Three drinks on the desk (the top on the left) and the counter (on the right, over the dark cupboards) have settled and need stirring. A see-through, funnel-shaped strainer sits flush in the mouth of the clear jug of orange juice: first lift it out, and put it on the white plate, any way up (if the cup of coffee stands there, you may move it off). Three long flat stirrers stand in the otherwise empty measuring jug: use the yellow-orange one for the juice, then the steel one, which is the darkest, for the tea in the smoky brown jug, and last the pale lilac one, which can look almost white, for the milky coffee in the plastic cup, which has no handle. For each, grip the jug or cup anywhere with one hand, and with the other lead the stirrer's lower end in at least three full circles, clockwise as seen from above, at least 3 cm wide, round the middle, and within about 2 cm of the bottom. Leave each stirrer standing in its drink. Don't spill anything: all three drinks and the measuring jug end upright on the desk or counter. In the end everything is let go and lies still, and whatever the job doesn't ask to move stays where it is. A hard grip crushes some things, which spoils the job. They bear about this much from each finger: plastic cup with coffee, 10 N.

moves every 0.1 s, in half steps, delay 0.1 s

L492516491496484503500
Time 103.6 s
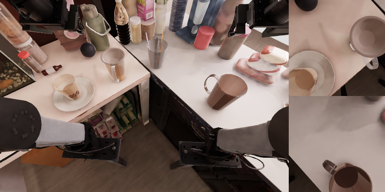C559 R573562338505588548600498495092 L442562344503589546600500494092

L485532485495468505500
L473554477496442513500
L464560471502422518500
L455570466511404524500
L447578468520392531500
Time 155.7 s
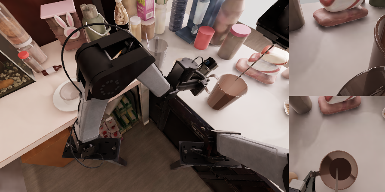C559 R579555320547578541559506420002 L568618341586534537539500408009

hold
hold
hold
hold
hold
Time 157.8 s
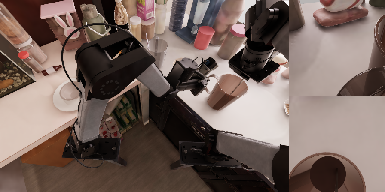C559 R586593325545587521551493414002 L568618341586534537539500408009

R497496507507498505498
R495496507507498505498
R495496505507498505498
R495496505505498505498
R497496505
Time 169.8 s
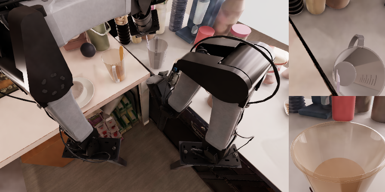C559 R537623354548518586587500451091 L501586379508577564598483508028

R508518551496492501500 L507568505487512507500
R509518547496494499500 L503566505487510507500
R512516538496494499500 L501562504487508507500
R511516535496494501500 L498558502489508506500
R514518518496496499500 L498542502493504505500
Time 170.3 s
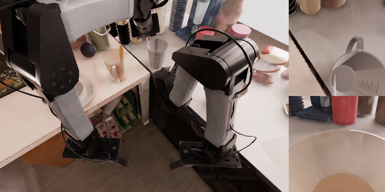C559 R540624361548517586587501451091 L502591383510577563598483506028

R513518506496498499500 L498528500495502503500
R508520500493498497500 L497526496493502505500
R508518500493498497500 L497526496493502505500
R508518500 L497526496493502505500
R508518500 L497526496493502504500
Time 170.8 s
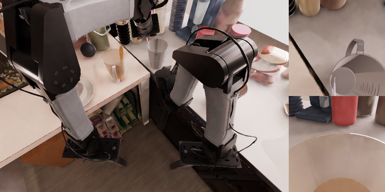C559 R541624362548517586587501451091 L502591384510577563598483506028

R508518500 L497524496495502503500
R508518500 L497522496495502503500
R506516501 L499518494495502503500
R502512500 L499516494
R500506500 L499512494
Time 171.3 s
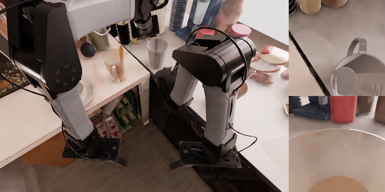C559 R542626362548518586587499451091 L502592384509578562598484506028

L499510494
L499508496
L499508496
L500504498
hold
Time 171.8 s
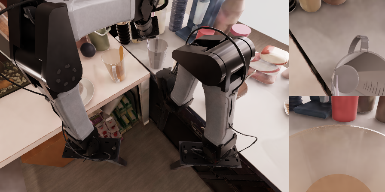C559 R542626362547519586588499452091 L502594383509579561599485506028

hold
hold
R502500500500500502485 L500500500500500500472
R502500500500500500485 L500500500500500500472
R500500500502500502493 L500500500500500500491
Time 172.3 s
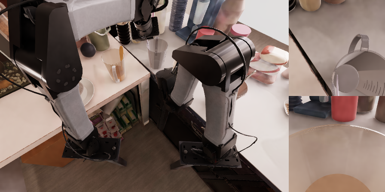C559 R542627362548519586588498452078 L501594383509579561599485506002

hold
hold
hold
L507468507504500497498
L511434514507498493498
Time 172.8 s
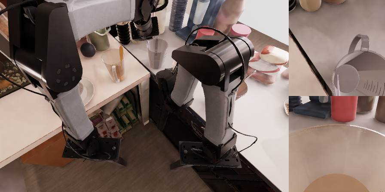C559 R542626362548518586588499452078 L501594383509579561599485506002

L520394518506500489498
L529360525509500486498
L539344521509506484498
L547346511507512486498
L552364496508518490498
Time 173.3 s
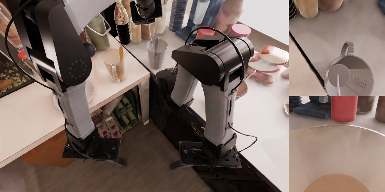C559 R542626362547518586588499452078 L504573384511581557599484504002

L556378485511524492498
L565396458514538497498
L574408440516550499498
L582446420513560506498
L588478411513568512498
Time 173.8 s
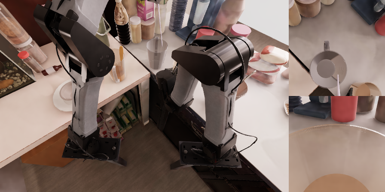C559 R542626362547518586588499452078 L513557378521580556598484485002

L595510406513572516498
L597508401519576513498
L582490410522566506498
L566478422521556502498
L547474450518536496498
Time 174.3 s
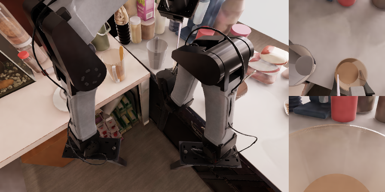C559 R542626362547518586588499452078 L532567362535582546583496445002

L535474471515524493498
L519468482511512492498
L509462484509508492498
L507456484508506490498
L507456484508504490498
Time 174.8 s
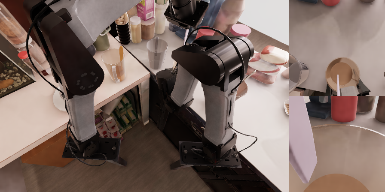C559 R542626362547518586588499452078 L537569360539581544576499435002

L507456484508504490498
L507456484508504490498
L504458487508504490498
L500462492506502491498
L499476496505500495498
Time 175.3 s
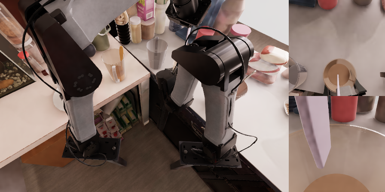C559 R542626362547518586588499452078 L538566358542579546575498434002

L502494500
L504502501
L503502504
L501504504
L501504504
L502504502
L502502502
L502502502
L502504502
L502502502
L500502502
L513548514491500508498
L524596526485500515498
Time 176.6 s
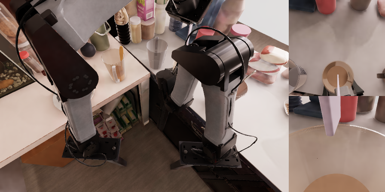C559 R542626362548518586588499452078 L538563357544577546575498433002

L531622535481500518498
L532628538481500518498
L530610537485498515498
L532594536488500511498
L521562524493500505498
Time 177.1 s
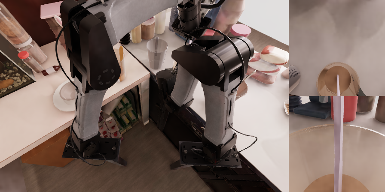C559 R542626362548518586588499452078 L546586364534586538575500434002

L510538510495500503498
L500516502
L498512502
L498512502
L499512504
L499512504
L497512505
L498510502
L500510502
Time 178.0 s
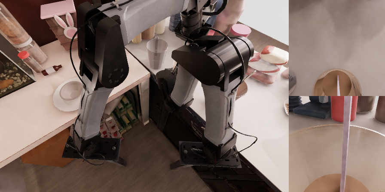C559 R542626362548518586588499452078 L547589365534587537575499433002

L498510502
L498506502
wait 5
L509498486500504502498
L522498467500508502498
L512506459495508507498
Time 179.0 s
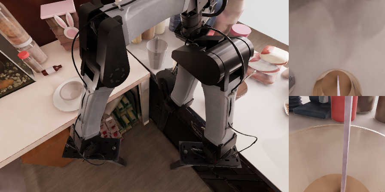C559 R542626362548518586588499452078 L547590365533587536574499433002

L499516453490508512498
L472516481490500512498
L454510513494492509498
L454502536498488502498
L456494554504484497498
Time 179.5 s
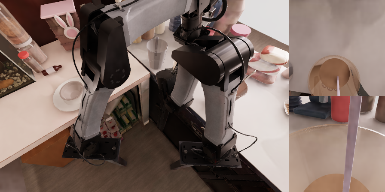C559 R542626362548518586588499452078 L543593363528591532575500434002

L489486539509492492498
L520480520512500489498
L544484487511508492498
L556488462507514495498
L551498441500518500498
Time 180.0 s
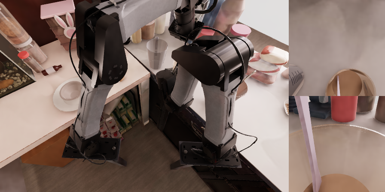C559 R542626362548518586588499452078 L543590368532587537577499436002

L537508431495516507498
L500514457492508512498
L471516479491500514498
L457510511494492509498
L448504535497486505498
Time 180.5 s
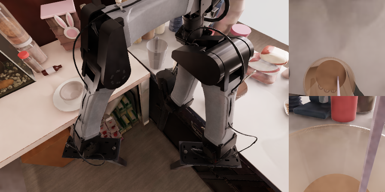C559 R542626362548518586588499452078 L546593360529591531573499432002

L459494549504486497498
L477488549509488492498
L516482519512500489498
L541484492511508492498
L547492460505514497498
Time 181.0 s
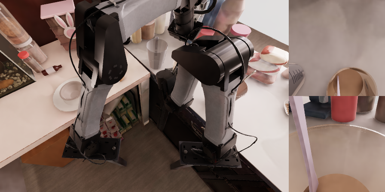C559 R542626362548518586588499452078 L542591369531588537578499437002

L553498440502518502498
L534508436495516507498
L511514443492512512498
L475516476490500512498
L454512505492492512498
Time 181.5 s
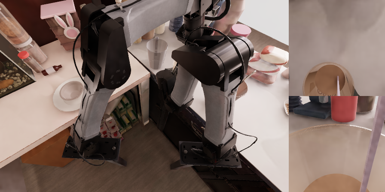C559 R542626362548518586588499452078 L547592360531590531573499431002

L451504530497488507498
L451496553502484500498
L477488547509490494498
L505480536512496489498
L536482499511506492498
